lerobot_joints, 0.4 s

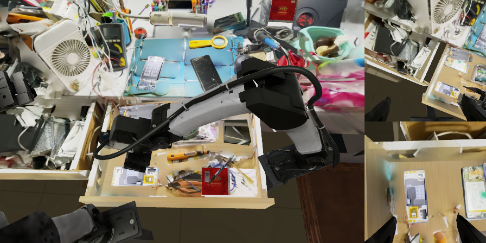R joints 70 123 85 -23 3 4, 183 171 26, 21 46 -86, 91 -42 0, 78. L joints 12 77 99 -83 6 10, 276 353 305, 49 1 -87, 1 -100 -1, 92. Camera -110 69 714, 45 -10 -89, -32 -94 -6
{"right_j1.pos": 70.0, "right_j2.pos": 122.5, "right_j3.pos": 84.9, "right_j4.pos": -22.7, "right_j5.pos": 2.9, "right_j6.pos": 3.9, "right_grip.pos": 85, "left_j1.pos": 11.7, "left_j2.pos": 76.9, "left_j3.pos": 98.6, "left_j4.pos": -83.5, "left_j5.pos": 5.8, "left_j6.pos": 10.5, "left_grip.pos": 100}

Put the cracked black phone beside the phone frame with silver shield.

{"right_j1.pos": 60.3, "right_j2.pos": 103.8, "right_j3.pos": 67.4, "right_j4.pos": -22.8, "right_j5.pos": 10.0, "right_j6.pos": 15.2, "right_grip.pos": 84, "left_j1.pos": 11.7, "left_j2.pos": 76.9, "left_j3.pos": 98.6, "left_j4.pos": -83.5, "left_j5.pos": 5.8, "left_j6.pos": 10.5, "left_grip.pos": 100}
